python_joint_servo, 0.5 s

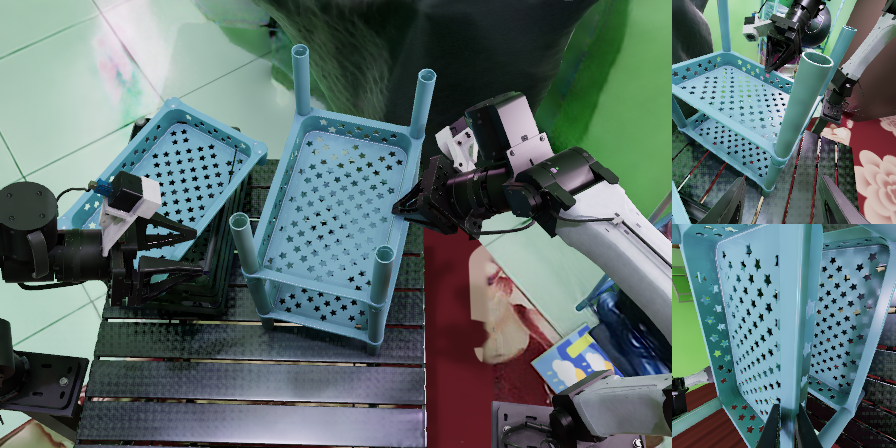R joints 34 75 64 -43 -32 53, 222 -138 211, 11 71 -69, -9 -69 -72, 11. L joints -66 44 39 -14 6 -10, 108 110 266, 28 -90 -32, -91 -35 20, 54. Camera -220 -93 988, 47 5 -88, 11 -99 0
right.servo_j([0.600, 1.317, 1.112, -0.749, -0.551, 0.921])
right.gripper.move(0.011)
left.servo_j([-1.157, 0.763, 0.676, -0.243, 0.108, -0.175])
left.gripper.move(0.054)

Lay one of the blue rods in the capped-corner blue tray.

right.servo_j([0.602, 1.341, 1.092, -0.823, -0.512, 0.923])
right.gripper.move(0.000)
left.servo_j([-1.245, 0.943, 0.661, 0.093, -0.033, -0.052])
left.gripper.move(0.055)
